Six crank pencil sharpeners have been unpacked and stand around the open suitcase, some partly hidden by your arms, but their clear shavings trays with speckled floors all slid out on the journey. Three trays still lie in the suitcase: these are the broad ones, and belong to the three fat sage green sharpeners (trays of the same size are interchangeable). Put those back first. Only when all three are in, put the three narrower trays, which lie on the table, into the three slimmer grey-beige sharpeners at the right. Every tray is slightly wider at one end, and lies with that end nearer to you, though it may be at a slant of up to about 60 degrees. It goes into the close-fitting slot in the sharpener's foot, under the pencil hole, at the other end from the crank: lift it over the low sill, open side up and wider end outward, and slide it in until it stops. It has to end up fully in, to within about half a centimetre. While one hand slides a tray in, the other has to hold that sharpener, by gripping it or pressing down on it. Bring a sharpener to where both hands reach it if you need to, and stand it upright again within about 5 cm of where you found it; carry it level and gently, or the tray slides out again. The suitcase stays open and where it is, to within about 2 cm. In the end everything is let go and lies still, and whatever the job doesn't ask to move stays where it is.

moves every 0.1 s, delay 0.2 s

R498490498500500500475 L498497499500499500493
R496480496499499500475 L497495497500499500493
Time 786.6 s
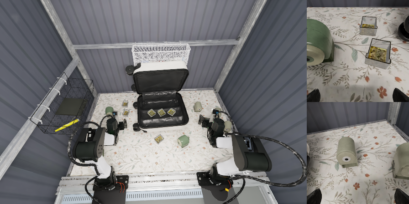C550 R594694379507533594599512489094 L428706380491546588600502509094

R487469496498497499487 L494489495500497500500
R477461499497494498500 L491481493501496499500
R471466500494493498500 L488477493501495499500
R467477498490492497500 L484477493500493499500
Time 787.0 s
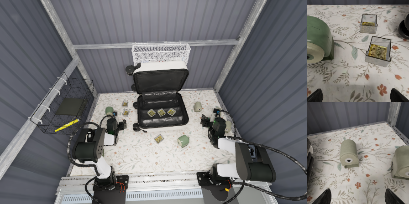C550 R592688378505533594599511490069 L428706379491547588600502509087

R465487496487492497500 L482480494498493499500
R463491496486491496500 L481480496498493499500
R462491497487491496500 L478477503499493499500
R461490497489492496500 L478475509500493499500
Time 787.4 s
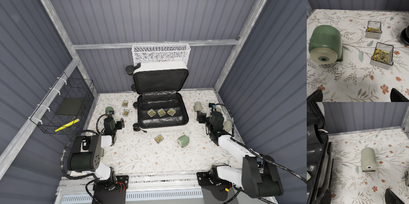C550 R580679378496538592600509501069 L425700377488548587599501514087

R461491498490492496500 L479476511501494499500
R461495499490492495500 L480479514501496499500
R461497500489492495500 L480481517501497499500
R461497501490493496500 L481482520
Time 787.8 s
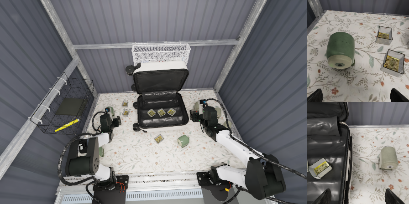C550 R568675378488546588599506511069 L419696378483549585598500519087

R460497501490493496500 L484490522
R459498501491493496500 L486497522499501499500
R460499500491493496500 L486500522
R460499500492493496500 L489498520
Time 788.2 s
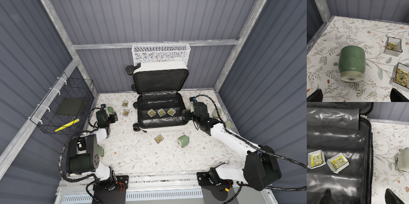C550 R554674378481556581598503521069 L412691383480549585597499524087

R463499501492494496500 L493497516
R467499501493495497500 L497497513
R473500500494496497500 L497495512502502501500
R485500499496498498500 L496491511503501501500
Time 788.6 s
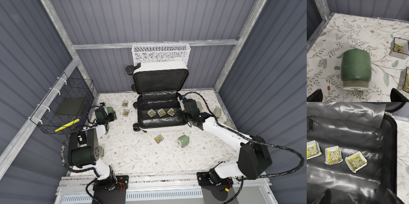C550 R539674379475564573595501532069 L409695388481552583597498524087

R487499499497499498500 L496488510504501501500
R488498500498499499500 L497489508504501502500
R484496501498498499500 L497489508504501502500
R486496501 L497489508504501502500
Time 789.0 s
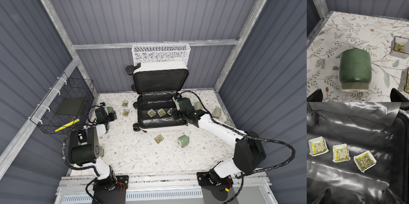C550 R533675378474568569593500536069 L409696388481553583597498523087

R487496501498499499500 L497489508504501502500
R488497501 L497490507504500501500
R489497501498499499500 L498491506503500501500
R489497500 L499494504
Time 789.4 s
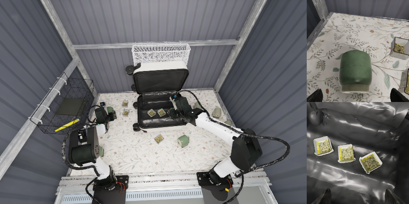C550 R529675378473569567592499539069 L408695389481552583597498523087

R492497500 L500497502
R494496500
R497496501
R497496501
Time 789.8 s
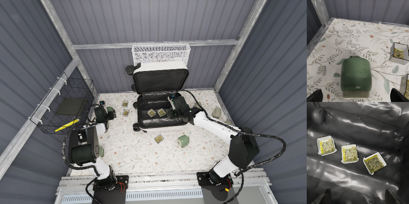C550 R527676378472571565592499540069 L408693391481550585597499522087

R497496502
R497496502
R497496501
R499498500
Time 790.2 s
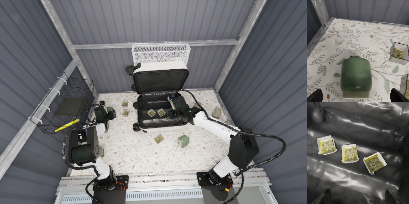C550 R527675378473571565592499540069 L408693391481550585597499522087

hold
hold
hold
R497508506499497499495
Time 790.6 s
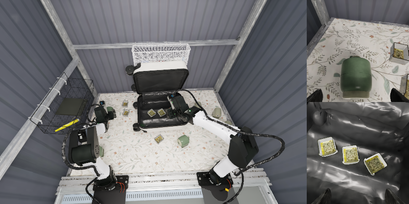C550 R526675379473571565592499539069 L408693391481550585597499522087

R493517512498495499495
R489529515498492498500
R487533514499490499500
R489529513500490500500
R491524511501490500500
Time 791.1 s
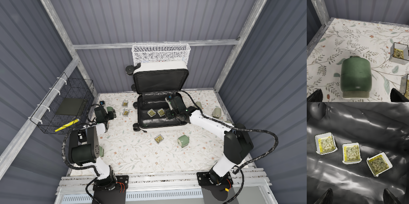C550 R524682380473574561591498542065 L408693391481550585597499522087

R494523507501492500500
R495522504501493501500
R497520502501495501500
R498517502501496501500
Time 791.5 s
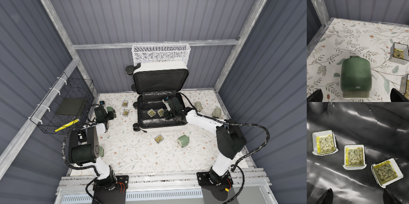C550 R521689384470574560588497548065 L408693391481550585597499522087

R499515502501497501500
R499514501500497501500
R499515500500497501500
R500516500500496500500
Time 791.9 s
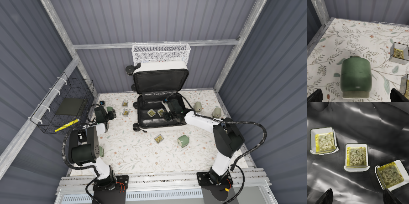C550 R520692384469574560587497550065 L408693391481550585597499522087

R500514499500497500500
R501511499500497500500
R501508498
R501507498
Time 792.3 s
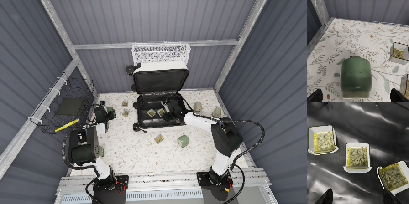C550 R519695385468574560586496551065 L408693391481550585597499522087

R502508498
R502508498
R502507498
R501503500
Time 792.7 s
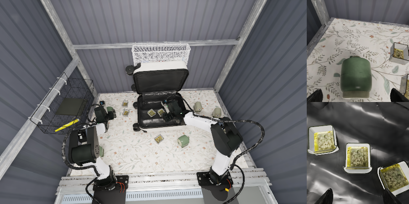C550 R519695385468573560586496551065 L408693391481550585597499522087

hold
hold
hold
hold
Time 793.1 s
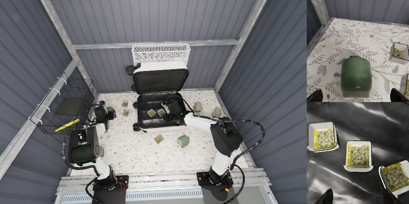C550 R520696384466574559585497553065 L408693391481550585597499522087

hold
R498510506 L498511508
R496517510499501501500 L496520515
R495520513 L495523520
R495510511 L496509517503500501500
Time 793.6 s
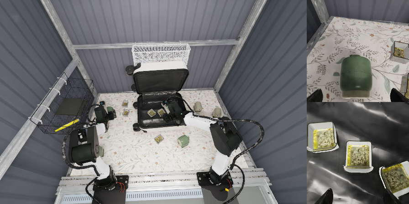C550 R519697384466574559585497553065 L408694391481550584597499522087

R493500512503500503500 L496497518506500501500
R491495513504500504500 L495492519508500502500
R491497514504500503500 L496496520507500501500
R492498512503500502500 L496500516505500501500
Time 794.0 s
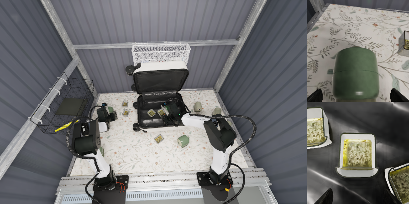C550 R519706386467576557585497552065 L407704394482555582597499522087

R493495512503500502500 L497498514505500501500
R493493512503501502500 L497496513505500501500
R493496512502501502500 L497495513505500501500
R494499511 L497496513505500501500
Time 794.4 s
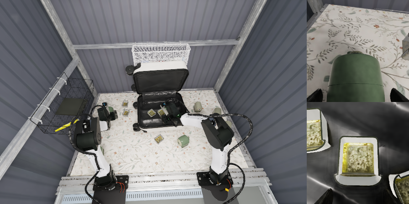C550 R518708388466575557585498553065 L406707397482554582597499522087

R496501509 L497497512505500501500
R498501506 L498495509504500501500
R499501503 L498493508504500501500
R499501502 L498491507505500501500
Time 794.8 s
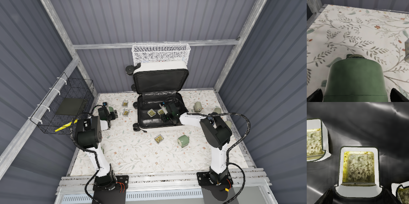C550 R516707391465573559585499553065 L406709399482554582597499522087

L498491507504500501500
L499492506504500501500
L499493505504500501500
L499494505503500501500
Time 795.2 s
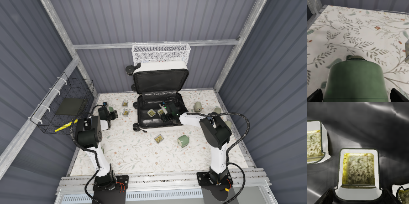C550 R516707391465573559585499553065 L406708400482553583597499522087

L499496503
L500497502
hold
hold
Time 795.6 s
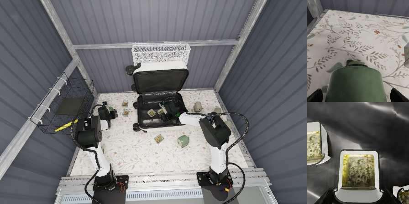C550 R516708391465573559585499552065 L406707401481551584597499522087

hold
R501500500500500499493 L499500500500500500493
R501500500500500499493 L499500500500500500493
R501500500500500500486 L500500500500500500486
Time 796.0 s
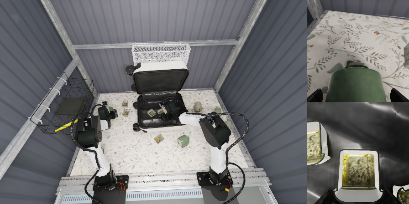C550 R516708391465573558585499552063 L406707401481550584597499522086

R501499501501500500486 L500500500500500500486
R501489500501499500486 L500496499500500500486
R502478500501499500493 L500492499500500500486
R504464497500498499493 L502486495500499500486
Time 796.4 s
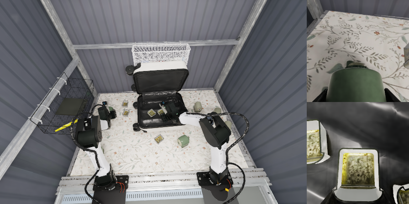C550 R516708391465574558585499552054 L405707401481550584597499522067

R506450495500498500493 L504480491500499500486
R507439495502497501490 L505475487500498500493
R507433492503496502490 L506472480501497500493
R508436487502495502490 L509474475501497500493
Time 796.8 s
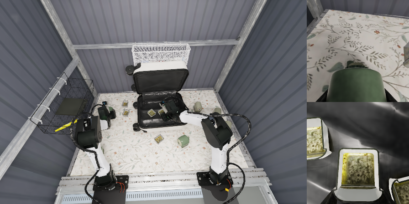C550 R517703390468577555585498553054 L406706400481551584597499523063

R507442482501494502490 L511479472501497499490
R506447475500493501490 L511484471500496499490
R504450471500492501490 L510487470500495499490
R503451468501492502490 L510488470501495500490
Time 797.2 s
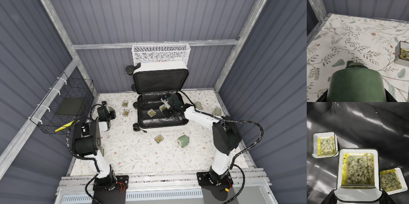C550 R520688387466577554583498555054 L408699395480551584597499524063

R500454464501491502490 L510489469501495500490
R496457460502490502490 L509490469501494500490
R492460457501489503490 L509491470501494500490
R490467454501488503490 L508492470502494500490
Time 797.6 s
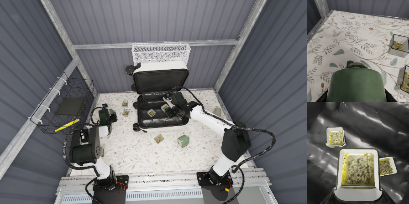C550 R523677378465578551581498559054 L412697386478551583596499527063

R490473452501488503490 L508494469501494500490
R489479451501488502490 L507496468501494500490
R487490449500488502490 L507496468501494500490
R486497450500489502490 L507498468501494499490
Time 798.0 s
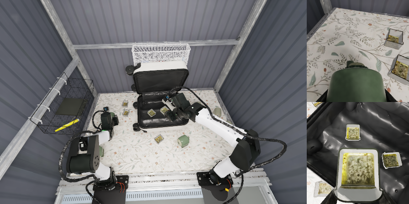C550 R520668366459578548575498566054 L416696378475551582596499529063

R486501452500490502490 L507499468500493499490
R484504456501490503490 L507501468500493500490
R482506460502491503490 L506502468500493500490
R480508463502492504490 L504504467500493500490
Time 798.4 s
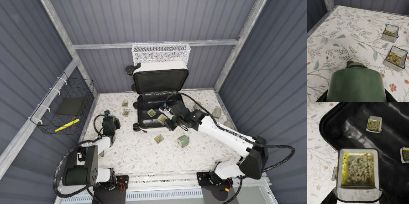C550 R516669350455579541565498576054 L421695370473550582595499532063

R476510470503493505490 L504505467499492500490
R474512475504494507490 L504506467499492500490
R473513478504494507490 L504507467499492500490
R471516483504494508490 L502509465499492500490
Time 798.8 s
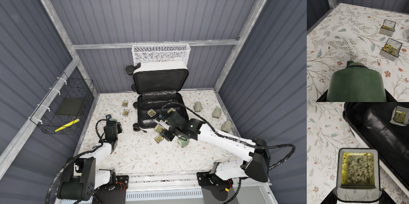C550 R511676337452581534557499582054 L425695363471550582594498534063

R468518487504494508490 L501511465498492501490
R467523490503495507490 L501512465498491501490
R466527493503495506490 L500514466498491501490
R465526496503495507490 L499516465497491501490
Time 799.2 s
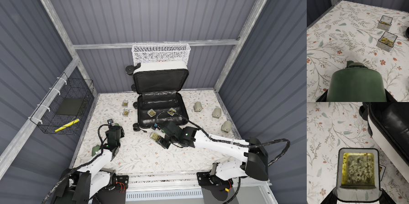C550 R504684330449580531550499587054 L429695355470549582593497536063

R465525499503495508490 L496517465497490502490
R465525503503495508490 L496520467497490502490
R466522504503495508490 L494523469497490502490
R468518505503495508490 L491523472497490503490
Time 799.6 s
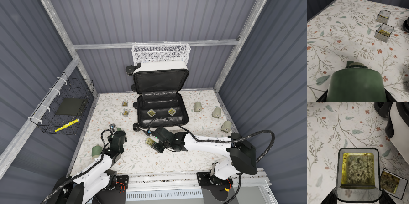C550 R496696328448581528546499589054 L434697347469550581592496538063

R471513503503494508490 L489519475498491503490
R477502501503495508490 L487513482499492504490
R478498501503495508490 L486512485499493504490
R479496501503496507490 L486511488499493504490
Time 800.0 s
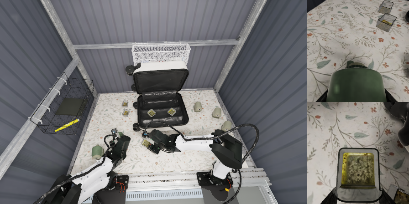C550 R491705330447581527544499590054 L436702342467551579591496541063

R479498502502496506490 L488512488499494504490
R479497502502496506490 L489512489499495504490
R479493502502496507490 L489510490500496504490
R479492502502496507490 L490508492501496504490
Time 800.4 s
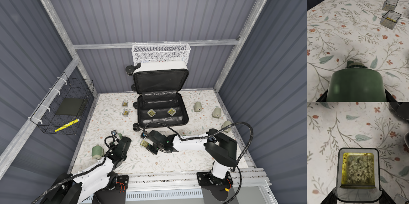C550 R488709331447580527543498590054 L436704340465552578590496543063

R480493502502496507490 L490507493501496504490
R480494502502496507490 L491507493501496504490
R483493501502496506490 L490505493501496504490
R485490501502497506490 L490504493501496504490
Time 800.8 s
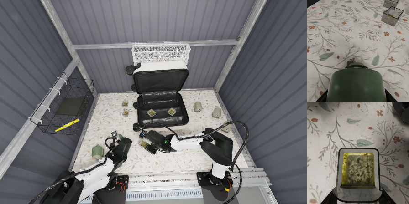C550 R485711332446580527542498591054 L436706339465552578590497543063

R486488500502497507490 L489503493500496504490
R487488500502497507490 L489504492500496504490
R488488500502497506490 L489504492500496504490
R489489499501497506490 L491504493500496503490
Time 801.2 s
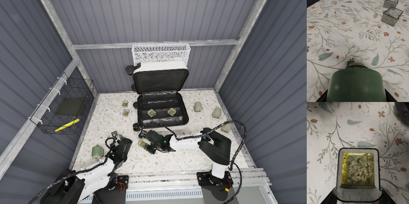C550 R484712332445579526542498591054 L436706339464551578590496544063

R490490499501498505490 L494502495499498502490
R492492500501498504490 L496502497
R495494500 L497502497
R497496500 L498502498
